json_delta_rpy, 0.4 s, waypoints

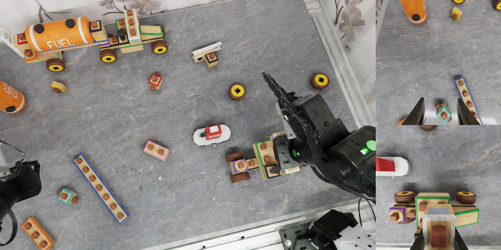R 227 -236 148, 25 1 -97, 1 -100 -1, 31. L 304 345 161, 56 3 -83, 12 -99 4, 43. Camera 162 7 759, 26 -6 -96, -22 -98 0

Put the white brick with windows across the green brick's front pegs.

{"right": {"position": {"x": -2.6, "y": -3.1, "z": -9.8}, "rotation": {"roll": -0.5, "pitch": 0.0, "yaw": -0.6}, "grip": 0.00}, "left": {"position": {"x": -7.0, "y": 13.5, "z": -6.0}, "rotation": {"roll": 2.1, "pitch": 4.5, "yaw": -1.1}}}
